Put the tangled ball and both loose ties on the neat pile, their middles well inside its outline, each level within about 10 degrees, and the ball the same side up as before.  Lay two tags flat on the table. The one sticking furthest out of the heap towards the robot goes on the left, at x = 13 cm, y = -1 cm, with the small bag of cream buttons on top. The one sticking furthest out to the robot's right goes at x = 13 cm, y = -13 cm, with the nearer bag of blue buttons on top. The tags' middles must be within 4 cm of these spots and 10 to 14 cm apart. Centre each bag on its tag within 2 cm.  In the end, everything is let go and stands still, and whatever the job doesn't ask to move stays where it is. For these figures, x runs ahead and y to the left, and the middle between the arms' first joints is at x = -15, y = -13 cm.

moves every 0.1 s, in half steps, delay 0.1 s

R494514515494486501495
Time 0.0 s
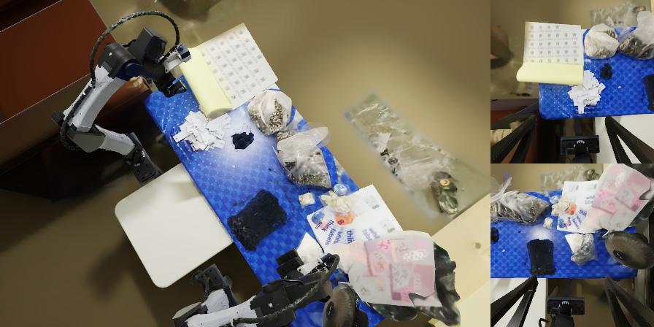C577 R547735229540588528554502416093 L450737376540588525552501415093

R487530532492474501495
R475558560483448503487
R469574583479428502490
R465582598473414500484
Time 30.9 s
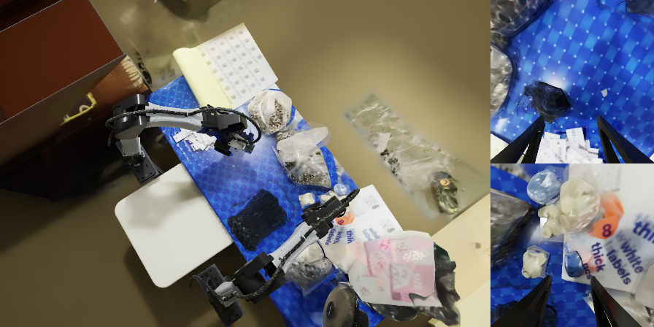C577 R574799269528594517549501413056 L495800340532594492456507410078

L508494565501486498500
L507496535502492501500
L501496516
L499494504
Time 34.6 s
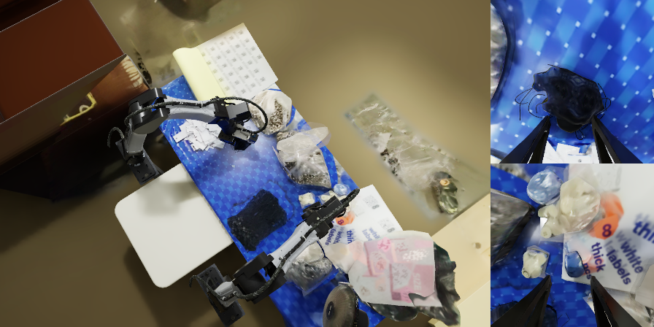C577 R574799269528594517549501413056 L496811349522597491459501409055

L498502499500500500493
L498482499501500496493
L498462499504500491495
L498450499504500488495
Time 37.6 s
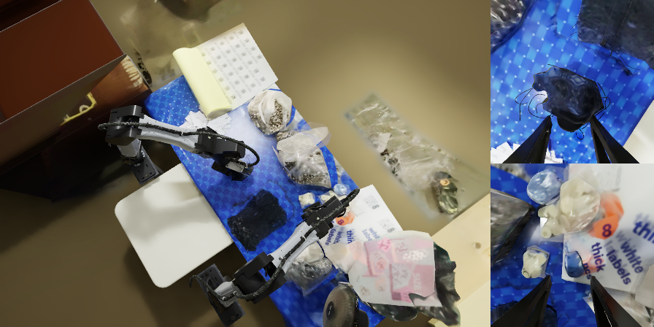C577 R574799269528594517549501413056 L498796305533593486453504412054

L560506376500484507500
L555510377500484510500
L549512381502484511500
L547514384502484511500
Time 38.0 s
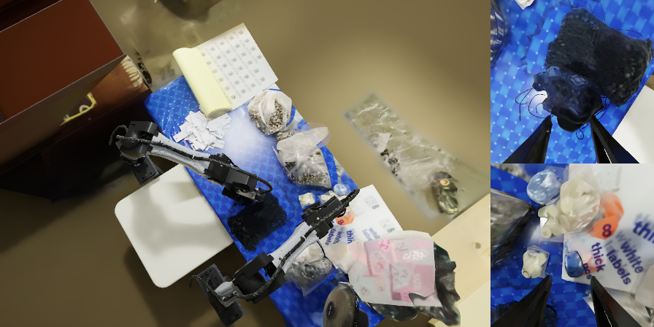C577 R574799269528594517549501413056 L507795284532594485454501411053

L539520403504486512500
L532526420504486512500
L519538452508488513500
L512546472509488511500
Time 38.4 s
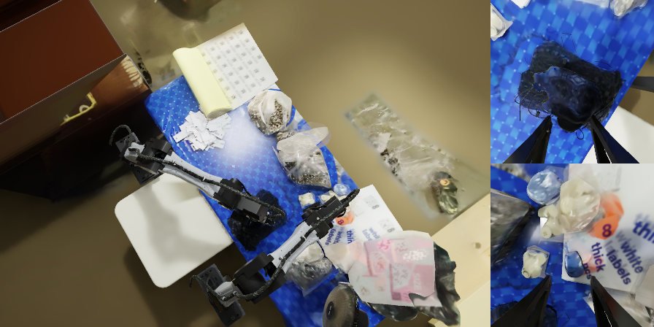C577 R574799269528594517549501413056 L513795267529594483455498411053

L506556495511490512500
L505562503512492511500
L505560506510492510500
L507556507510494507500
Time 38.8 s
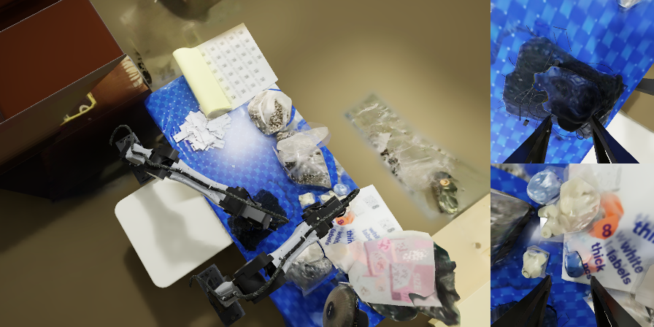C577 R574799269528594517549501413056 L512801266523596487457498410053

L509540504508494503500
L512528504507494500500
L512520504506494499500
L512518504506496499500
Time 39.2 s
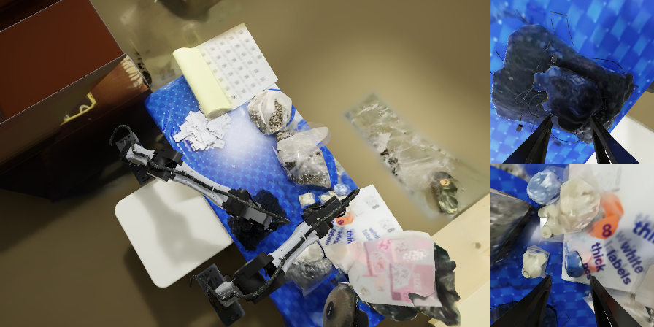C577 R574799269528594517549501413056 L512804266522597488457498410053

L510522502506496499500
L510522502506496499500
L508520503504496501500
L506512502
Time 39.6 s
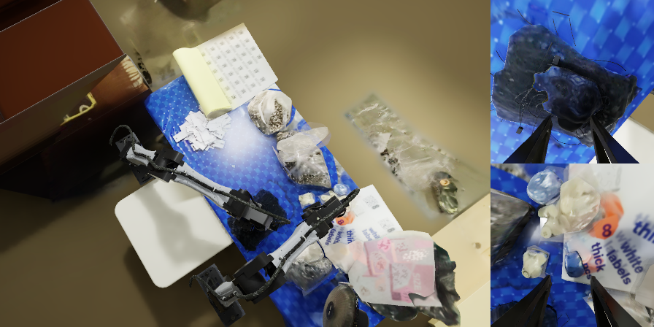C577 R574799269528594517549501413056 L513806267521597490458500409053

L506502499
L503496500
hold
hold
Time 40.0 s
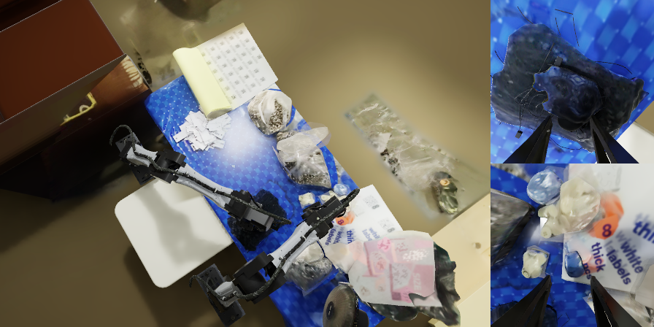C577 R574799269528594517549501413056 L514807267522597491459501409053

hold
L498500499500500500517
L498500499500500500517
L498500499500500500510
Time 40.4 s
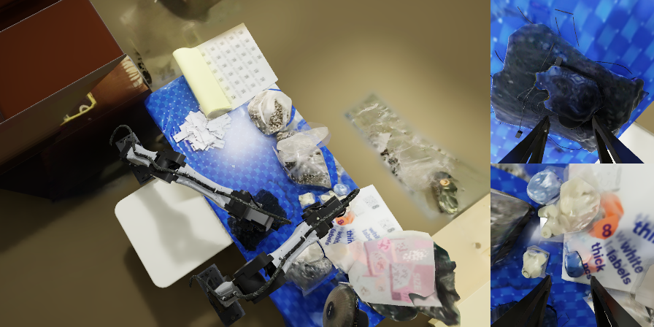C577 R574799269528594517549501413056 L514807267522597491459500409069

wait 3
L499476502498500496500
L499452502496500492500
L497420505493500485500
L494388508489500480500
L485380521489494478500
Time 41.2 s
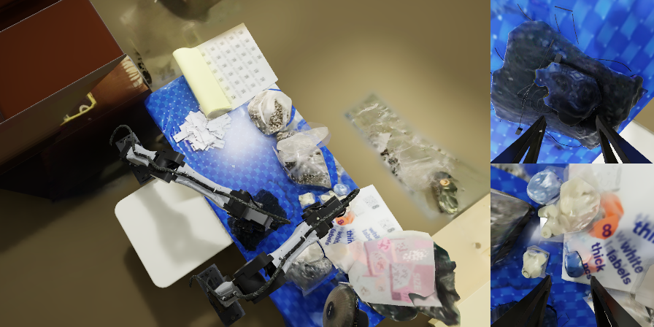C577 R574799269528594517549501413056 L512803267523597490459500409069

L477388533488488479500
L453430560492478490496
L438464578495470497500
L424488601497462500493
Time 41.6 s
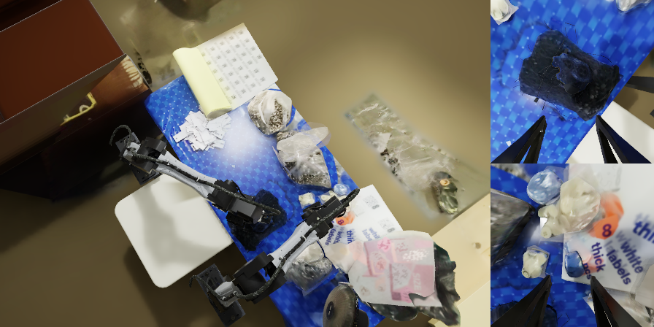C577 R574799269528594517549501413056 L503792273527596489465499406066

L424490612496458499495
L424486612495456497494
L426484609495456494500
L424488608495458494494
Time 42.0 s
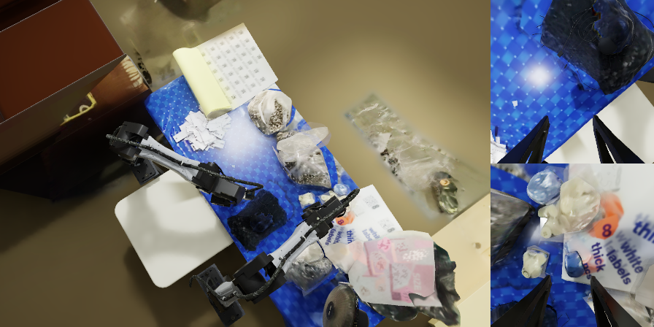C577 R574799269528594517549501413056 L487794292524597496486499401058

L421494609496458495495
L417496611497458498493
L416500610498458499495
L413502610499458502494
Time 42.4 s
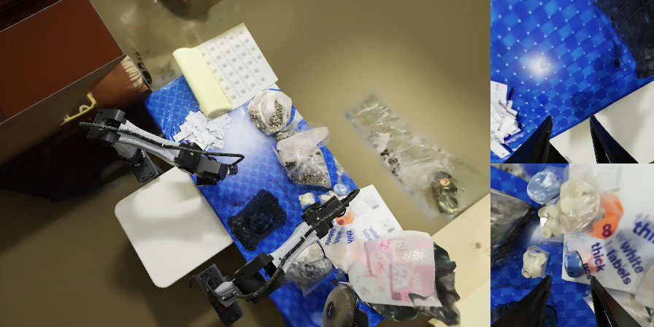C577 R574799269528594517549501413056 L472795310523597500508498400050

L409506609500460503500
L403510610499462504500
L396512610500462507500
L394514606499464509500
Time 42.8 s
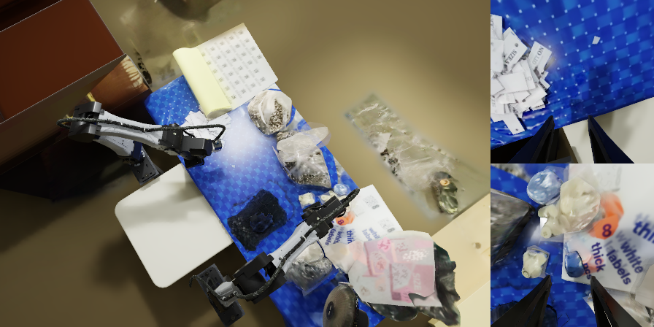C577 R574799269528594517549501413056 L458797329521598506533499406047

L394514599498470510500
L403516583498478510500
L412516570498484510500
L431514547496492509500
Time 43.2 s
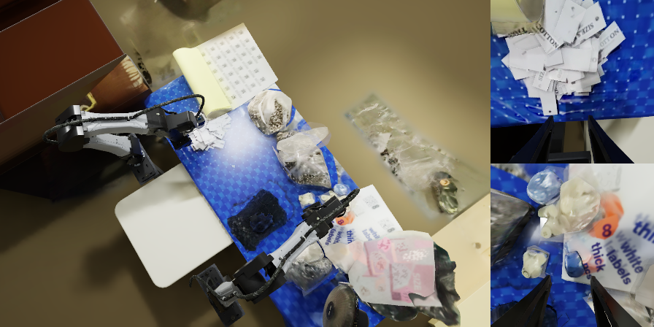C577 R574799269528594517549501413056 L444798347515598511553501415047

L444510534495496507500
L465506512495504504500
L478504499496508502500
L488504489497508500500
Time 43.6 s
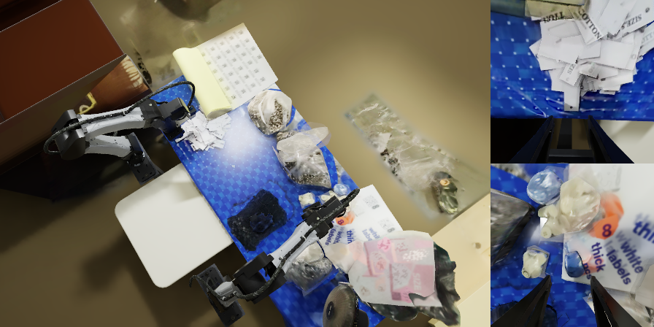C577 R574799269528594517549501413056 L438799352512599511558502418047

L489504488496508499500
L491504489496506499500
L492502490496506499500
L493502493
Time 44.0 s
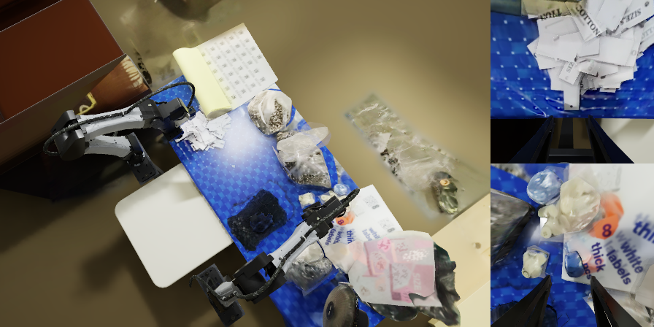C577 R574799269528594517549501413056 L437799351512599510555501417047

L493502495
L495502497
hold
hold
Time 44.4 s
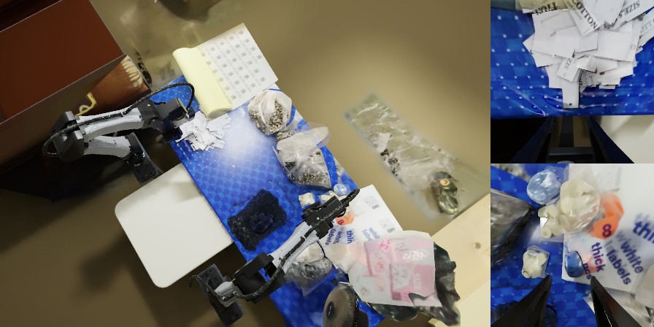C577 R574799269528594517549501413056 L437800351512599508554500416047

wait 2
L500520500500498503500
L500542500499498504500
L500556500498498506500
L505558503
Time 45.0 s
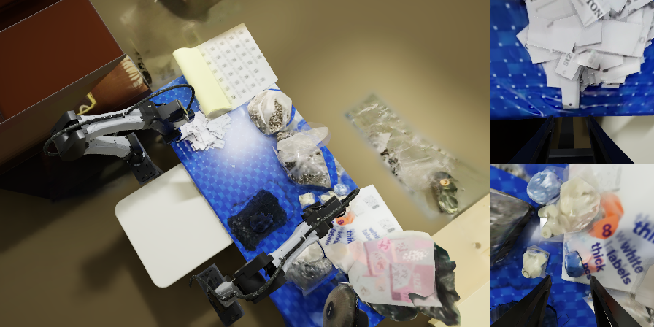C577 R574799269528594517549501413056 L434805349508599506554501416047

L514542508501498498500
L519530511
L519522511502498497500
L516520509
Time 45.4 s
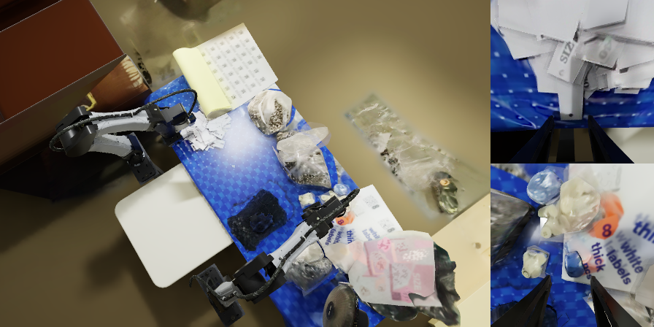C577 R574799269528594517549501413056 L435811350507600506554501416047

L511516505
L509510504
L509504504501498498495
L508504503501498498495
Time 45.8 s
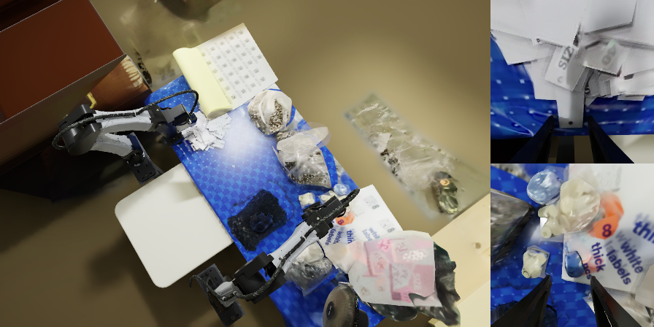C577 R574799269528594517549501413056 L435812350508600506554501416045

L508504503501498498490
L508504503501498498490
L505504503500498500490
L502504501500498500490
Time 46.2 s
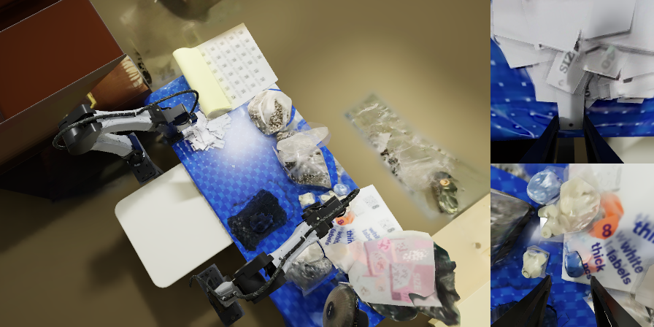C577 R574799269528594517549501413056 L436812351508599507555501416031

L489498492499498502490
L475492483499498502490
L461488472499498502495
L448484466499500502495
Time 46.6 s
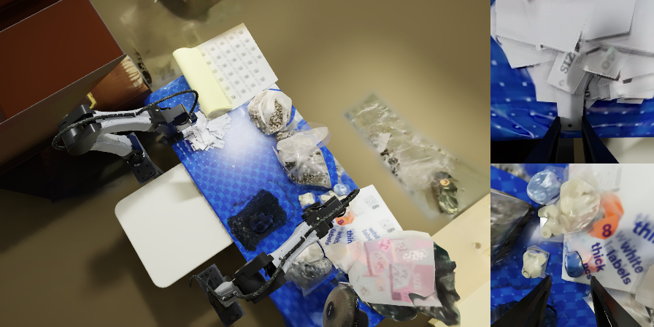C577 R574799269528594517549501413056 L434812349509599507555501417029

L455470471498500503495
L460458474497500505505
L469456478498500506500
L477452484
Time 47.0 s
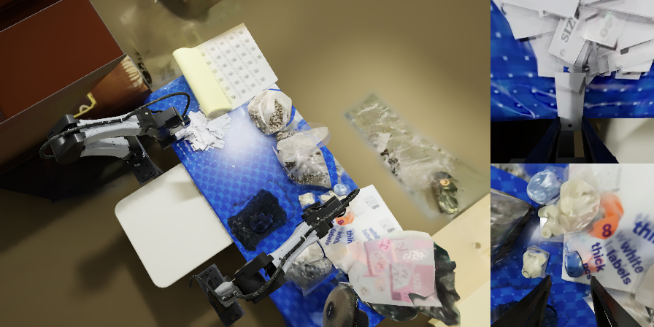C577 R574799269528594517549501413056 L429808346510599507555501416029

L485464490
L489476495
L491486496
L496486499
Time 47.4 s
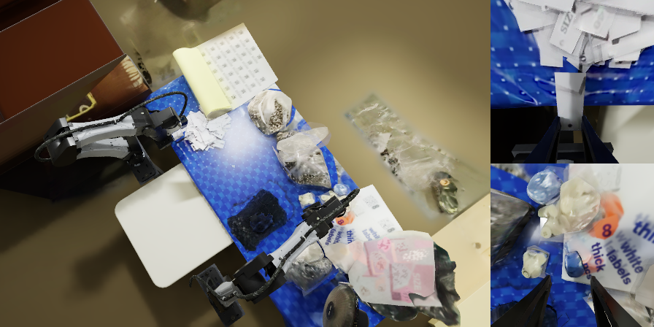C577 R574799269528594517549501413056 L428805345508599506555501416029

L497486500
L499486502
L502486501
L502490501
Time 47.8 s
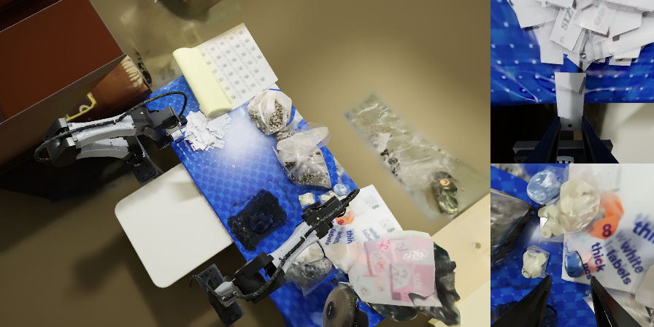C577 R574799269528594517549501413056 L428804344508599506555501417029

L499496502
hold
hold
hold
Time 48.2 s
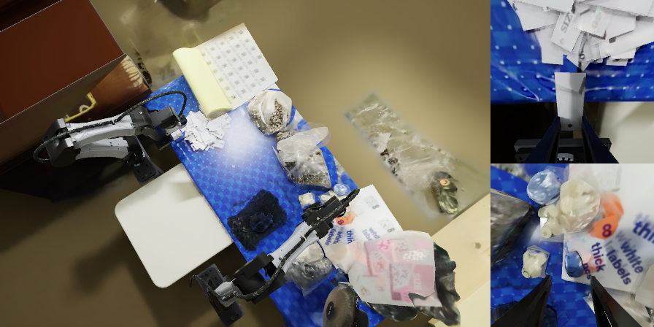C577 R574799269528594517549501413056 L428803344509599506555501416029

hold
L519484494500500497500
L538470485501500496500
L572464470501500491500
L595470459500496490500
L611484453497492490500
